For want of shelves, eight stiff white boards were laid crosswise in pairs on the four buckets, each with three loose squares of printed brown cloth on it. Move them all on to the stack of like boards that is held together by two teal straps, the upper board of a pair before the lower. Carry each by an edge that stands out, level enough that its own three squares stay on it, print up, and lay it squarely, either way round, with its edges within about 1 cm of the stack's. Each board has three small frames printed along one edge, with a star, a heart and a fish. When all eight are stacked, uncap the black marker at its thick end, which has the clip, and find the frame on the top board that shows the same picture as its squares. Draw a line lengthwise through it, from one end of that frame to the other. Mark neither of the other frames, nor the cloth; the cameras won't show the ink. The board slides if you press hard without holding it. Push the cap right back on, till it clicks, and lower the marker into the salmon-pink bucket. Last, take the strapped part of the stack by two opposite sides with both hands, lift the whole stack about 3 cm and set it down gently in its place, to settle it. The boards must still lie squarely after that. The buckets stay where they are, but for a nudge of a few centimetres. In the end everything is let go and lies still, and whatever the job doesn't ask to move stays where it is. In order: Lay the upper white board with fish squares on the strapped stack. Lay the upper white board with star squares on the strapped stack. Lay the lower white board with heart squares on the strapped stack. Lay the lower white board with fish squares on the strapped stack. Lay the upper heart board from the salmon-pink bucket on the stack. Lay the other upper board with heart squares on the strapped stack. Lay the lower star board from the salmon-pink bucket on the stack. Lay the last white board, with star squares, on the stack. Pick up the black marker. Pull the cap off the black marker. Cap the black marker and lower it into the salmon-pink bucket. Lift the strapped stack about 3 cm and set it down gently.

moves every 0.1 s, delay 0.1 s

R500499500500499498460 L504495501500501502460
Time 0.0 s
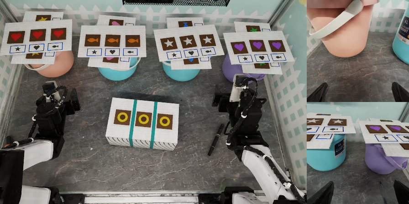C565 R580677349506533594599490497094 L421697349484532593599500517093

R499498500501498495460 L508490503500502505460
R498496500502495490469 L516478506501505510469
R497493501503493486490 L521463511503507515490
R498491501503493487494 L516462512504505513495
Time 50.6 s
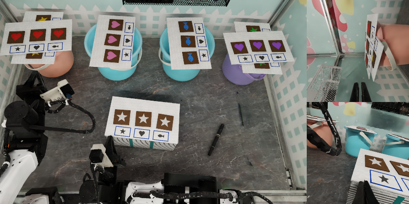C565 R474686303498501600597478502000 L413658346480502598500600498000

hold
hold
hold
hold
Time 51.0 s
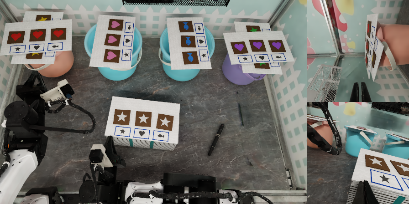C565 R474687303498501600597477502000 L413658346480502598500600498000

hold
R499499497500499500500 L501500500500500500540
R498499493500498500500 L501500500500500500540
R497490490500497500500 L500500500500500500530
R497481489500497500500 L500500500500500500506
R502468494500497497500 L504500501
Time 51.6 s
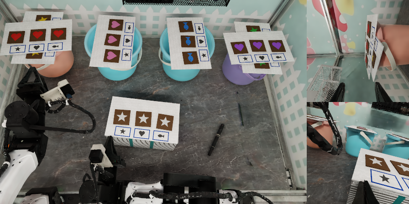C565 R474687302498501600597477502000 L414658346480502598500600498042

R508455501501498496500 L509501502
R512449507501499496500 L511501503
R518452514500499494500 L517502505
R522459519500499491500 L522502507
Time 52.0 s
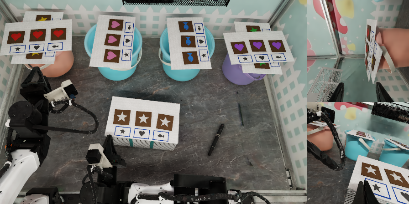C565 R474679301497500600596474503000 L416658346482502598500600498044

R526463523500499488500 L527501508
R519473516500498490500 L516498506
R519475516500498490500 L516496506502496500500
R522476518499498489500 L521496506502496500500
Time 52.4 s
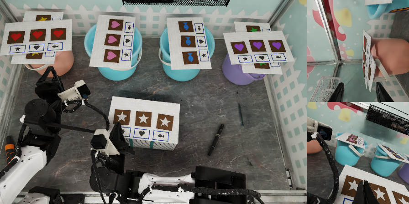C565 R482668309501500600594465499000 L426661348484504599499600496044

R529475522499498488500 L532497507502497500500
R522477516500498491500 L523498505502497500500
R524484517500497490500 L519498504502496499500
R526490518499497487500 L521497503503495499500
